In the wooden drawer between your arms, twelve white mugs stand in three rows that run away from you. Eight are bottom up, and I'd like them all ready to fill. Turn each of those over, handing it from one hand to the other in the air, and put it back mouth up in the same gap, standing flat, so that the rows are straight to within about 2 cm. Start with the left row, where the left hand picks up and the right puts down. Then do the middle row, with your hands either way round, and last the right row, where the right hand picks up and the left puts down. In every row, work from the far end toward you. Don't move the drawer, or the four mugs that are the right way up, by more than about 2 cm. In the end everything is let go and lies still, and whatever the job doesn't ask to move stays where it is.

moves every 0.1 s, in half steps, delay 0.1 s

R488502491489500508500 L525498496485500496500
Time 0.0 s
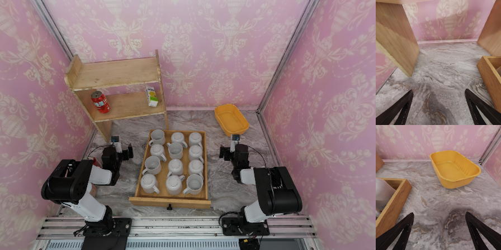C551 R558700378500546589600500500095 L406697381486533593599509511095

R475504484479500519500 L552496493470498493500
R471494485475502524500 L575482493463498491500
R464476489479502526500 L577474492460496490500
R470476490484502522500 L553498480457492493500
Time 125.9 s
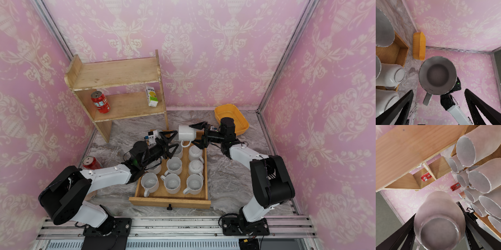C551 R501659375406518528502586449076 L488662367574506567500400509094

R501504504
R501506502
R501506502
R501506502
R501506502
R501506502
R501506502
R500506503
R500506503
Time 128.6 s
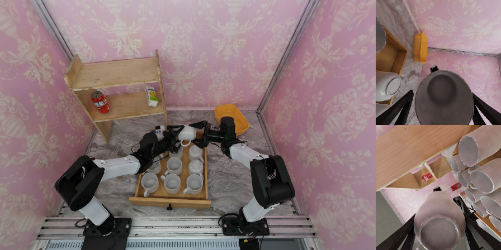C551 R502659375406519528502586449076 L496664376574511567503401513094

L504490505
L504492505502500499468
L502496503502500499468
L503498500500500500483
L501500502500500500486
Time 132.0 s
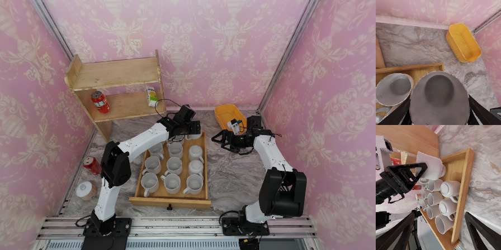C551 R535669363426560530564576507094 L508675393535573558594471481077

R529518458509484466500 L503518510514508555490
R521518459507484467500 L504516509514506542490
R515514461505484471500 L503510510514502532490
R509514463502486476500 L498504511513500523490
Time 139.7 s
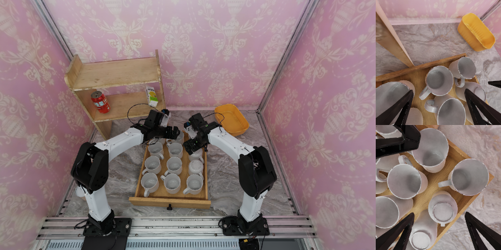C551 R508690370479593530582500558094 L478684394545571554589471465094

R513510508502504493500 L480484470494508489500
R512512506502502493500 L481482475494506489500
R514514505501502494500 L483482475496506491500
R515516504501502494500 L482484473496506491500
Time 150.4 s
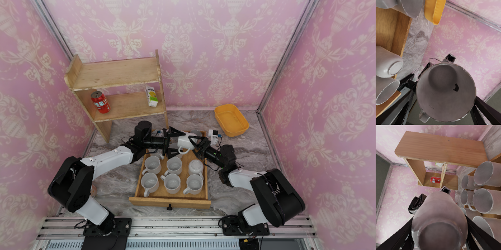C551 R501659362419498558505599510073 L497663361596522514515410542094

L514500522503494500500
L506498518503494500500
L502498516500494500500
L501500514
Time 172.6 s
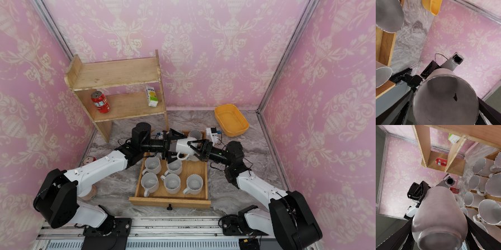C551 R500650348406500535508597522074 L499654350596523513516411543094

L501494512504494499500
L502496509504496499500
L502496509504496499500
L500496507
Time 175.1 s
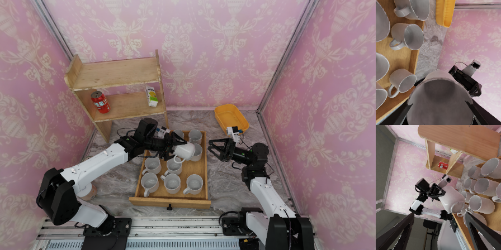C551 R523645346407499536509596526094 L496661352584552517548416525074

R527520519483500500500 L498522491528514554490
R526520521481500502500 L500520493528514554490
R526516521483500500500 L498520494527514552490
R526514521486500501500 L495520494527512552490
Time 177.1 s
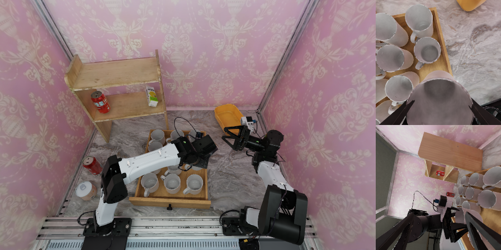C551 R539643359408501540510597520094 L511679349516589542596496473074

R508526511485502504500 L484518509503498510490
R508528511484504505500 L484520509501498512490
R508528511484504505500 L483522508501498512490
R510528510484504505500 L482524506501496512490
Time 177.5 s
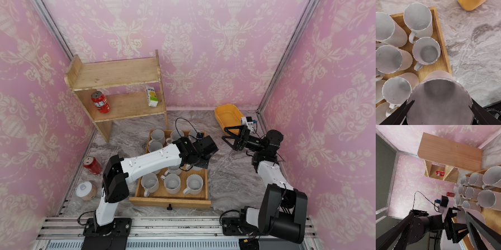C551 R539643359408501540510598520094 L512681349515590542596497473074

R510528510484504505500 L482518506503498510490
R508528511484504505500 L479512506503498510490
R508528511484504505500 L478510504503498510490
R507528510484502505500 L477510503501498512490
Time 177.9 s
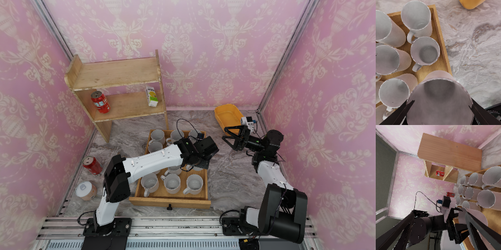C551 R539643360409501540510598519094 L512682350515589542596497473074

R506524508485502504500 L475510504501498512490
R504518505488502504500 L475510504501498512490
R501512502494502502500 L477510503501498512490
R501508502 L482506499500498510490
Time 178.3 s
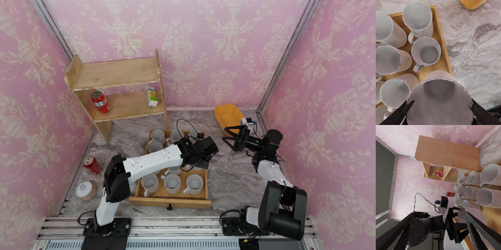C551 R540646361409502541508599513094 L511683350513589543596499474074

R500506500 L486504498500500507490
L492502499
L496502498
hold
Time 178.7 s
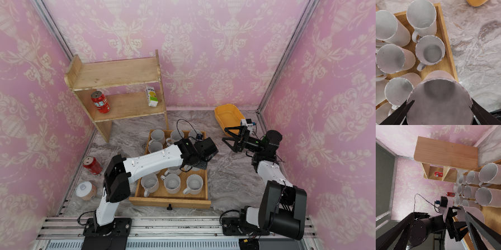C551 R540646361409502541508599512094 L510683350510590543597502474074

hold
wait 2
L512510509502500496490
L522518516502500493490
L522544516502500493490
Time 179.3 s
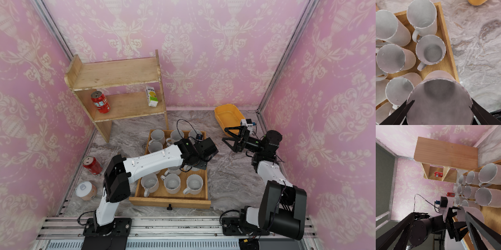C551 R540646361409502542508599512094 L510684350510590543596502474074

L518564511502500493490
L509576506500500497490
L508574504500500497490
L512556506
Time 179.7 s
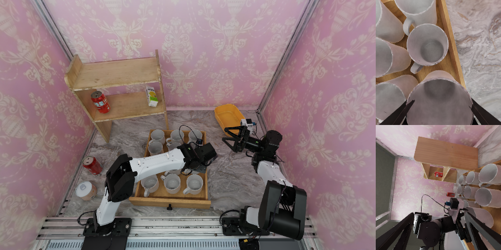C551 R540646361409502542508599513094 L509695350508590542596504473074

L512542506502500493490
L513522508502500493490
L514512509502500493490
L513506508
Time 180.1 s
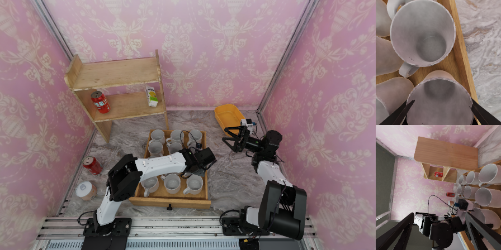C551 R540646361409502542508599513094 L509702350507590542596505473074

L509504506
L508504504
L505504504
L506502505
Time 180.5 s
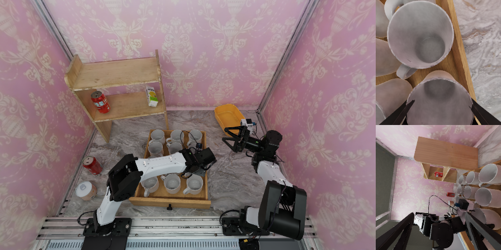C551 R540646361409502542508599513094 L509703350508590542596504473074

L505502504
L505500504500500497515
L505500504499500498515
L492472496497500502511
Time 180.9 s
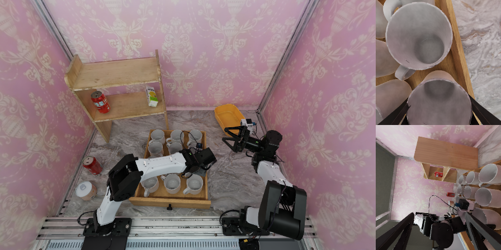C551 R540646361409502542508599513094 L510703350510590543596503473087

L480444490495500506500
L476434488495500506500
L483414490497500502500
L489400496500500497500
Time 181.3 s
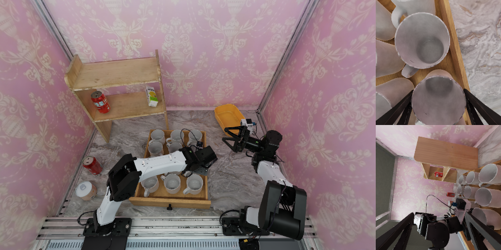C551 R540646361409502542508599513094 L510698350508590542596504473088

L497386500502500493500
L496378498506500488500
L488380494506500485500
L483394490505500486500
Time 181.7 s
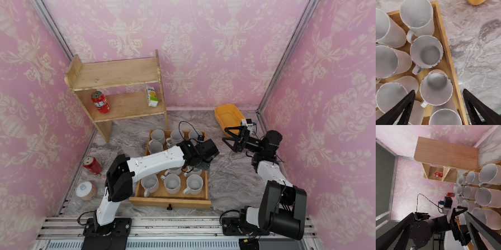C551 R540646361409502542508599513094 L511684351513588545596500473088

L481392492508500481500
L484392492510500477500
L484414492508500481500
L484422492508500484500
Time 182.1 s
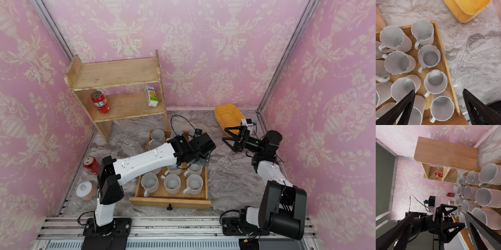C551 R540646361409502542508599513094 L511671351520585549596493473088

L484438492506500485500
L484444492506500485500
L485442494506500485500
L488444494506500485500
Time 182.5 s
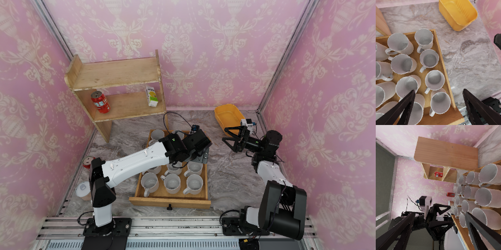C551 R540646361409502542508599513094 L509663350526582552595487472088

L489452496506500488500
L488458494504500489500
L487462492504500489500
L487464492504500489500
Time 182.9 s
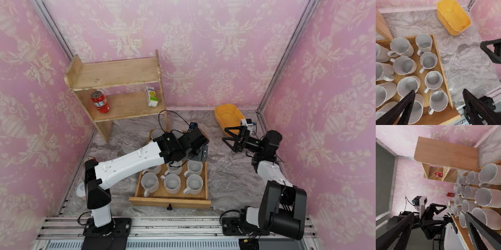C551 R540646361409502542508599513094 L509659349529579553595484472088

L487462492504500489500
L488462494504500489500
L489470496504500492500
L491476494502500493500
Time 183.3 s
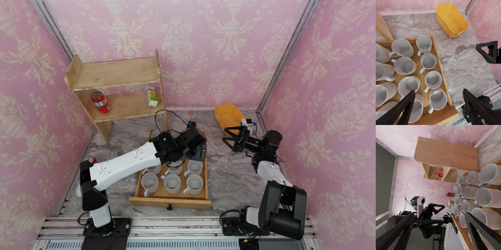C551 R540646361409502542508599513094 L508656349532578555594482472088

L492480496
L492480496
L492480496
L492480496
L492482496
L495488496
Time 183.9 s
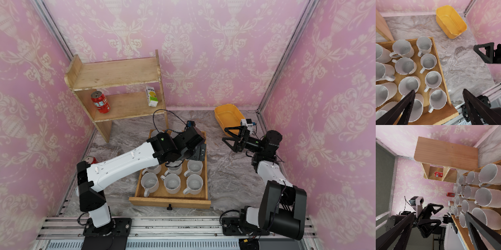C551 R540646361409502542508599513094 L507654349533577555594480472088

hold
L500504500
L500506500
L503504500
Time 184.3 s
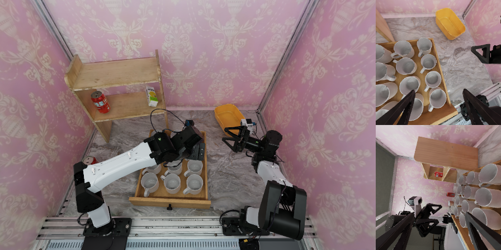C551 R540646361409502542508599513094 L506653348533576556594480472088

hold
hold
hold
hold
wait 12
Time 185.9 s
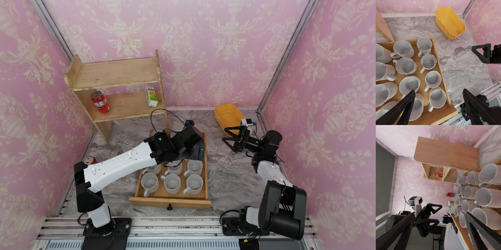C551 R540646361409502542508599513094 L507654349533577555594480472088

hold
hold
hold
hold
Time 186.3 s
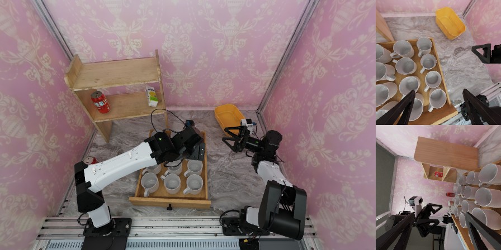C551 R540646361409502542508599513094 L507654349533577555594480472088

done
